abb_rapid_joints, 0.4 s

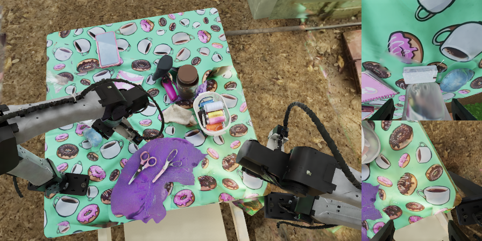R joints 69 67 59 -75 11 86, 100 -228 139, 23 3 -97, -28 -95 -10, 67. L joints -48 99 67 -70 -17 70, 207 244 64, 9 34 -94, -87 48 9, 71. Camera -17 -24 810, 33 4 -94, 10 -99 -1
T_ROB_R: MoveAbsJ [69.3,67.4,58.6,-74.8,11.4,85.8], vmax, fine, tool0;
T_ROB_R: g_MoveTo 66.8;
T_ROB_L: MoveAbsJ [-47.9,98.9,67.2,-69.7,-17.2,70.0], vmax, fine, tool0;
T_ROB_L: g_MoveTo 70.8;

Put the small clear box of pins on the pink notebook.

T_ROB_R: g_MoveTo 67.2;
T_ROB_L: MoveAbsJ [-46.5,100.9,63.9,-64.3,-17.5,69.2], vmax, fine, tool0;
T_ROB_L: g_MoveTo 72.0;
